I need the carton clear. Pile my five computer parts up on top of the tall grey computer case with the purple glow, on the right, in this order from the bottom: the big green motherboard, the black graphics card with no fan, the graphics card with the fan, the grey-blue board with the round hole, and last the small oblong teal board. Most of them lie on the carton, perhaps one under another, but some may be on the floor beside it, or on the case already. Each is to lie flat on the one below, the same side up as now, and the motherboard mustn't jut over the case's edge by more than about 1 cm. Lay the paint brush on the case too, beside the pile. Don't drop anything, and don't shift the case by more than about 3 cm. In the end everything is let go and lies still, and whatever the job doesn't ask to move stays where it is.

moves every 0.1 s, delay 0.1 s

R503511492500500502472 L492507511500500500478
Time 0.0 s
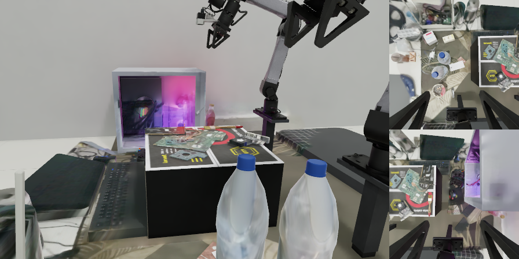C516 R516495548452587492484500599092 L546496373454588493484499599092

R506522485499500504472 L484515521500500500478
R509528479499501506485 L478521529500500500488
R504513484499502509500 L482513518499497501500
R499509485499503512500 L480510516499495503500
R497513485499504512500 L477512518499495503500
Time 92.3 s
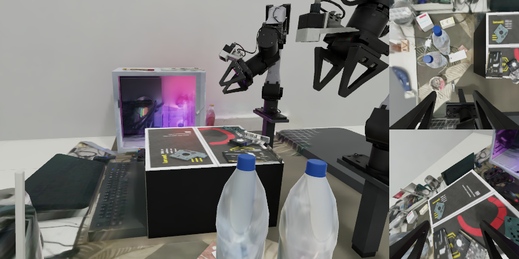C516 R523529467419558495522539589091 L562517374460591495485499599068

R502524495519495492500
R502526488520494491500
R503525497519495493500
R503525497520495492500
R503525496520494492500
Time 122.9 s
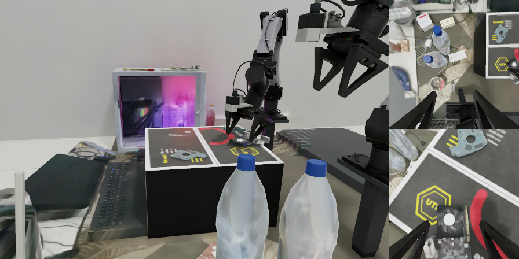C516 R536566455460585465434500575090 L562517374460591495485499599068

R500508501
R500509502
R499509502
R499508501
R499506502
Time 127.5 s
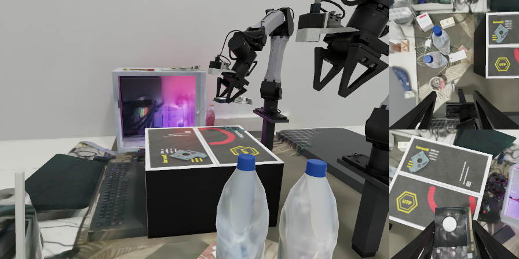C516 R524540492449583478459499591062 L562517374460591495485499599068

R494474534500505502490
R491469541500506502490
R493471531499504502490
R495470528498503502490
R494467528498503502490
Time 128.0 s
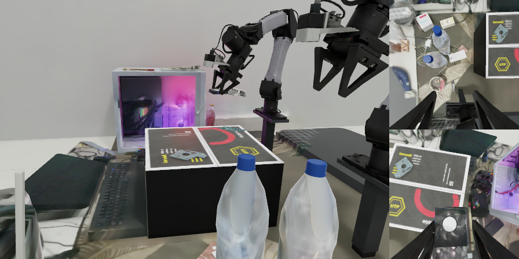C516 R521536504447584485467496594062 L562517374460591495485499599068

R490460534497505503490
R492462525496503504490
R493462524496503504490
R495464527496503503490
R492461534497505504490
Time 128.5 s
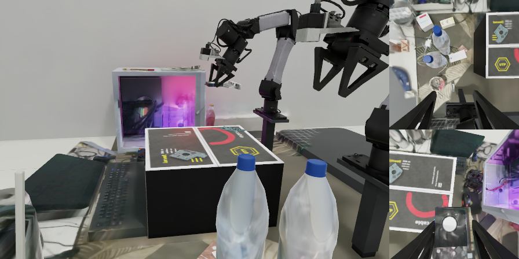C516 R517529517446584491477496597062 L562517374460591495485499599068

R495464524497502504490
R496464523497501504490
R495463526497502504490
R492460534497504504490
R495465524497502505490
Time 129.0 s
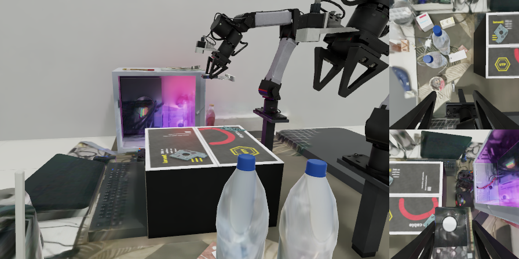C516 R512522530444583497488496599062 L562517374460591495485499599068

R496466522497501505490
R496467524497502504490
R493461532497504504490
R494466523497502505490
R494471521498501503490
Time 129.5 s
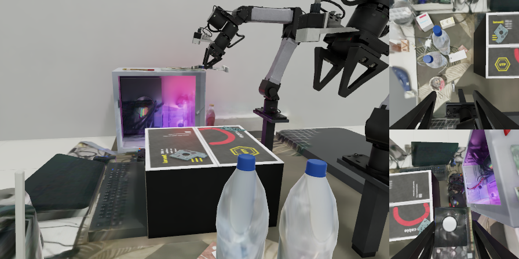C516 R508513543441581502498496600062 L562517374460591495485499599068

R495473523498501502490
R491468531497504503490
R493470523498502504490
R494471520498501504490
R493472522498501503490
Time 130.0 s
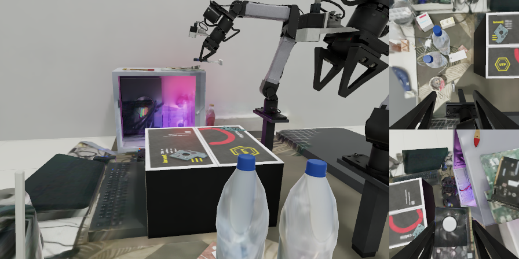C516 R505508554442581506505496600062 L562517374460591495485499599068

R490469531497504504490
R493473523498503504490
R493474521498502504490
R491473523498502504490
R487470531498504505490
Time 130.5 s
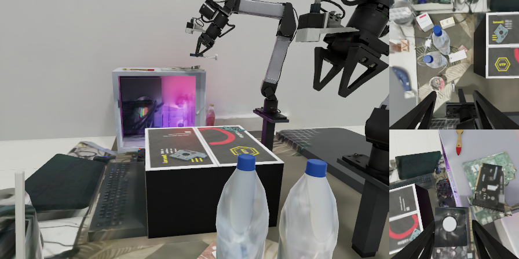C516 R500502568443581512516497599062 L562517374460591495485499599068

R491474524499503505490
R491476521499502505490
R489477523498503504490
R484475533498505505490
R489478525499504505490
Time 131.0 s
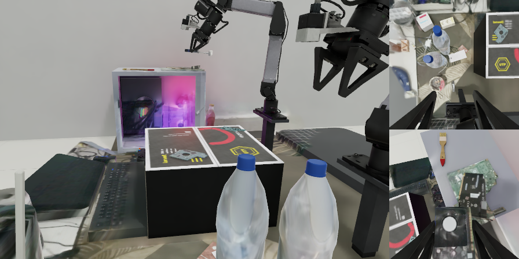C516 R494498580443580517525497597062 L562517374460591495485499599068

R487484522499503505490
R484487522499504505490
R476487530499506506490
R473494533499507506490
R471498531500508506490
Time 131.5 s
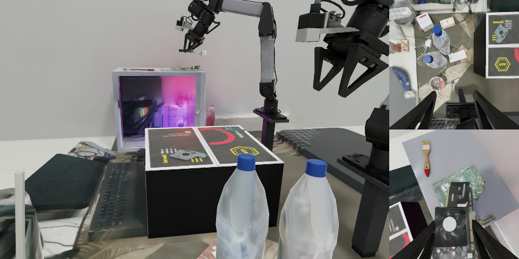C516 R487501590446582520532497595062 L562517374460591495485499599068

R472497527500508507490
R474497525500508507490
R478497524501508507490
R484494521501507507490
R489494516501505505490
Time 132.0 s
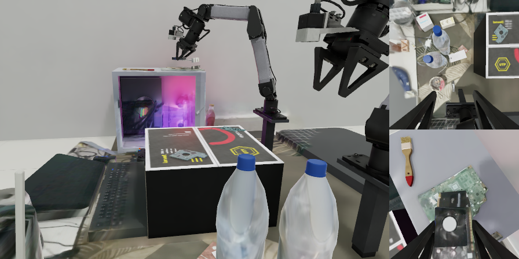C516 R479510597450584521537499593062 L562517374460591495485499599068

R492493512500504505490
R495494510500503504490
R495490510501503505490
R496491509501503504490
R496494509500503503490
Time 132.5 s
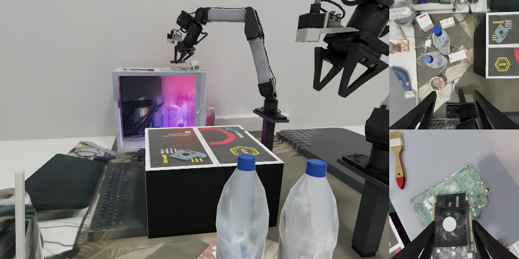C516 R478513598451585521538499592062 L562517374460591495485499599068

R497496508500503503490
R497496508500503503490
R497499508500503502490
R498502508499503502490
R498502508499503502490
R498501507499503501490
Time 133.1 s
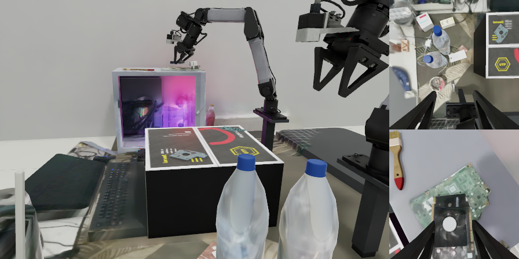C516 R478513598451585521538499592062 L562517374460591495485499599068

R499501507
R499501507
R499501507
R499501507
R499501507
R499501506
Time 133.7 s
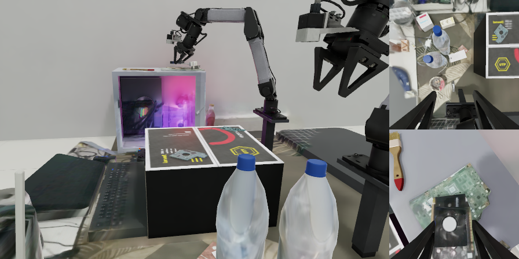C516 R478513598451585521540500592062 L562517374460591495485499599068

R499501505
R499501504
R500501503
R500501502
hold
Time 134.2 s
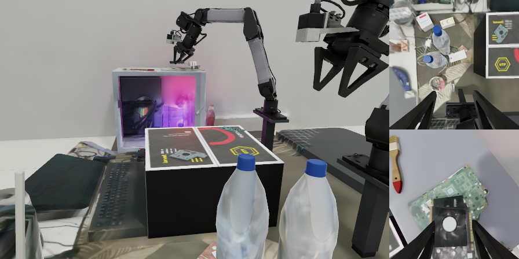C516 R478513599451585521541501591062 L562517374460591495485499599068

hold
R500498501
R500495501
R501496501501499500514
R503496498500499500506
R503496496500499499505
R503495494
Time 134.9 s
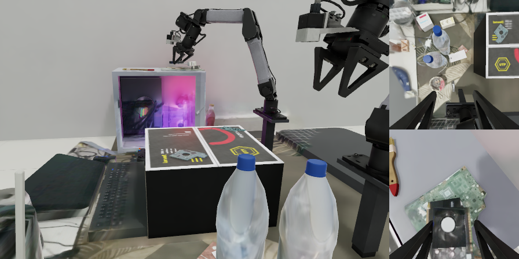C516 R477514602451585522542501591069 L562517374460591495485499599068

R503493492
R503491492
R503490492
R503489493501498501519
R504487495501499501519
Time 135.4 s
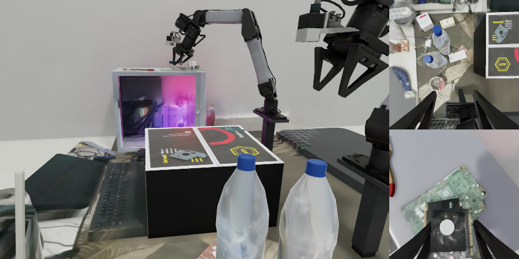C516 R477515602452585522543501590076 L562517374460591495485499599068

R504476495501499501510
R503465496
R502459496
R503469495
R506491479497495493506
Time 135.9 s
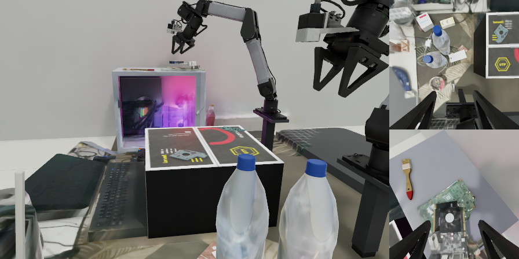C516 R476497603445580526543500590086 L562517374460591495485499599068

R509504463496492491506
R509508450496489491500
R507503458498491495500
R509496459499491497500
R512488459500492499500
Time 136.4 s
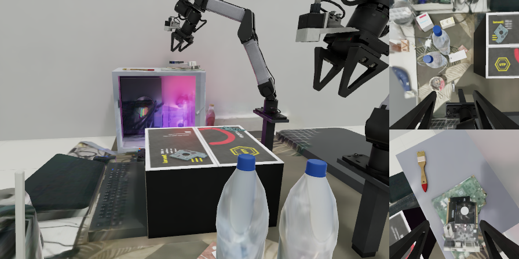C516 R476499590450585518534500594091 L562517374460591495485499599068

R511482452500490501500
R511486460500492500500
R511489461499492500500
R511492460499492499500
R511492453499491499500
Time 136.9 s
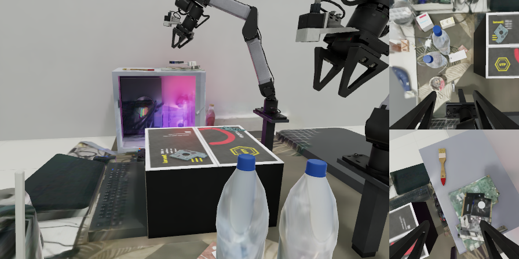C516 R477495576447584513523500597091 L562517374460591495485499599068

R511492461499493499500
R513495462499493499500
R513498462499493499500
R513500454499492499500
R510497462499493501500
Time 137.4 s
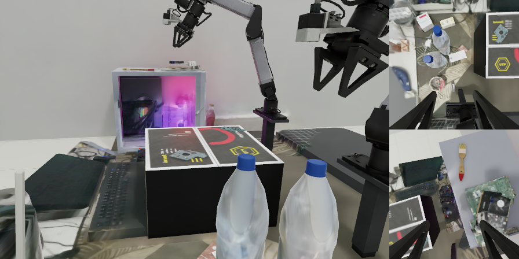C516 R479494560448585506511500599091 L562517374460591495485499599068

R509499464499494502500
R507500465499494502500
R505502458499492503500
R502498464499493504500
R502500465499494505500
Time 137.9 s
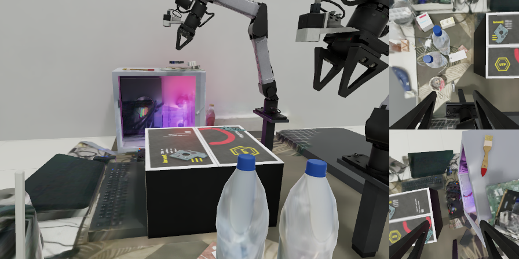C516 R481498544451587500499500600091 L562517374460591495485499599068

R502501465499494505500
R503504458499492505500
R502500466498494505500
R501502467498494506500
R501504466498494506500
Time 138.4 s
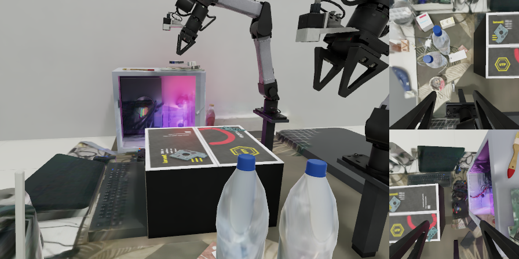C516 R482502532451587495489499599091 L562517374460591495485499599068

R502507459498492505500
R501502466498494505500
R500504467498494505500
R500508466498494505500
R502513460498492504500
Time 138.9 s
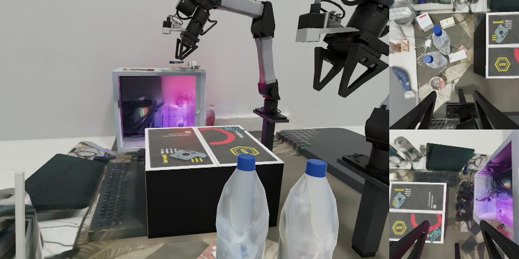C516 R483508519451587490479499598091 L562517374460591495485499599068

R501508467498494504500
R500507467497494505500
R499511466497494504500
R501518460498492503500
R500514467498493503500
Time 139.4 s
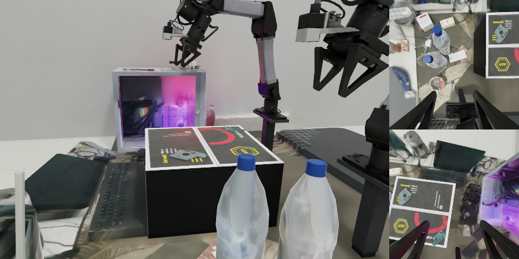C516 R485513506451586484468499595091 L562517374460591495485499599068

R499518466498493502500
R498523464498493502500
R499529457499491501500
R499526464499493500500
R499524464499493500500
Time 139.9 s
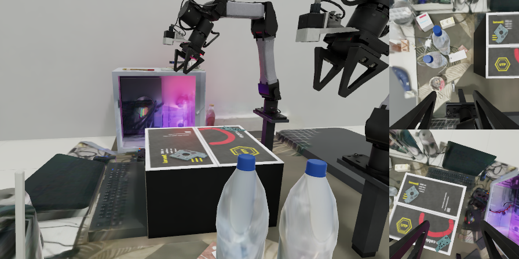C516 R486519493452585479458499591091 L562517374460591495485499599068

R499524463499492501500
R501528457499491501500
R501525464499492500500
R501526464499492500500
R501526463499491500500
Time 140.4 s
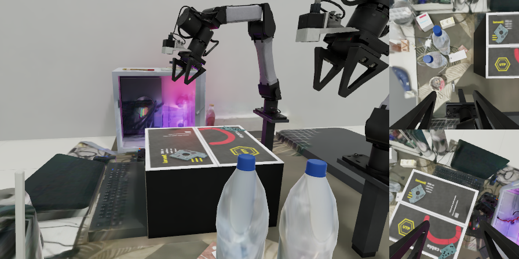C516 R486526481454585475451499587091 L562517374460591495485499599068

R502528456499489500500
R503522462499491501500
R502519460498490501500
R500515458496489502500
R500518452496488503500
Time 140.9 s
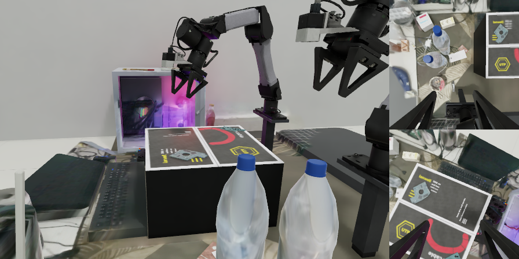C516 R487535470457586472444499583091 L562517374460591495485499599068

R501516460497489502500
R503517458497489501500
R503516455496488501500
R503518449496487501500
R505517458496488501500
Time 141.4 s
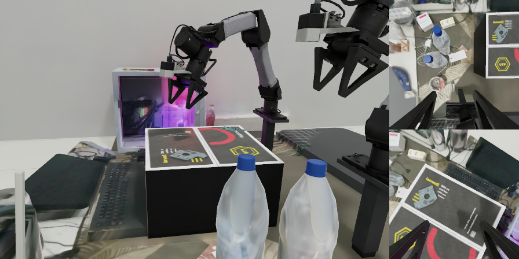C516 R486542457459586469436498577091 L562517374460591495485499599068

R507518458497488500500
R506519457497487500500
R505520452496487500500
R508520459497488499500
R510519464497489499500
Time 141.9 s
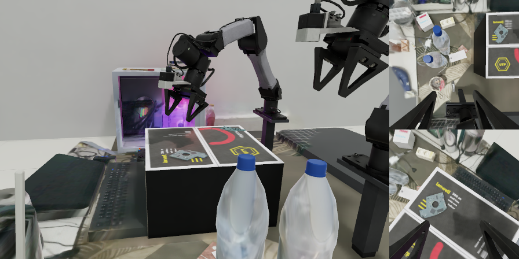C516 R487550444462585464429498570091 L562517374460591495485499599068

R508515468497490499500
R507512469497490500500
R507512471497491499500
R510513475498491498500
R510513478498492498500
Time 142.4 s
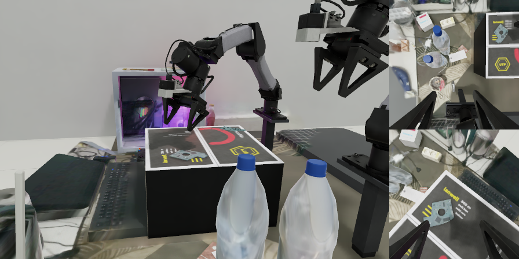C516 R486553436464584461425498566091 L562517374460591495485499599068

R511513481499492498500
R511513482499493498500
R511513481499493497500
R511514482499493497500
R512513485500493497500
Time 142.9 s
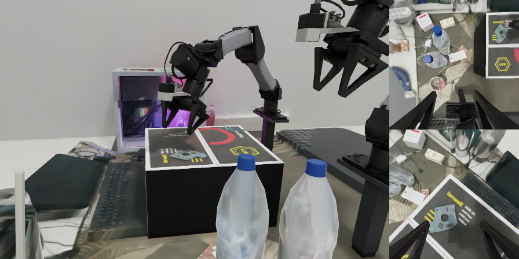C516 R486554432464583459423498563091 L562517374460591495485499599068

R513513489500493497500
R513512491500494496500
R513511491500494496500
R512511492500495497500
R512511492500495497500
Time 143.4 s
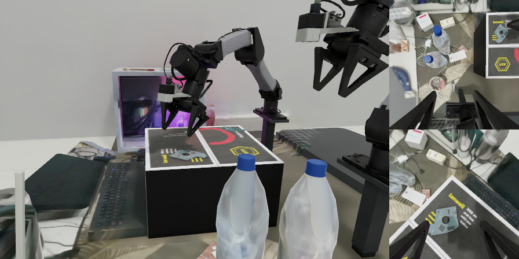C516 R487555431465584458422498562091 L562517374460591495485499599068

R511510493501496497500
R508509495501497497500
R504506498
hold
R498496501
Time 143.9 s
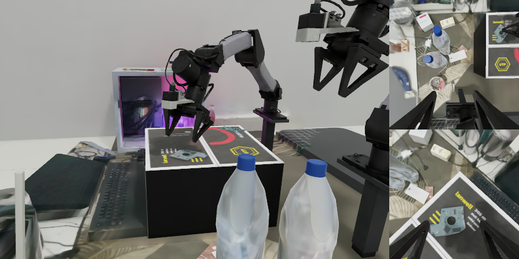C516 R490558429470585457419500559091 L562517374460591495485499599068

R498495501
R498496501
R498498502
R498498502
R498498502
R498498501
R499498501
R499498501
R499498501
R499498500
hold
R500498500
R499498500
R499498500
hold
R501511498
R503521497
R502524497
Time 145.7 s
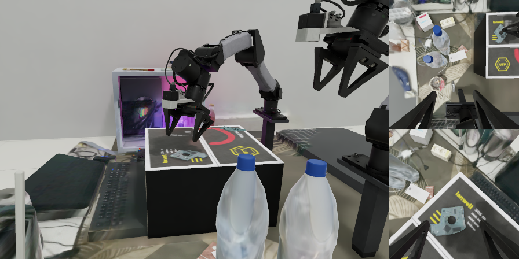C516 R490559429470585457419500559091 L562517374460591495485499599069

R502528498
R500525495
R500525495
R500523495
R500524495
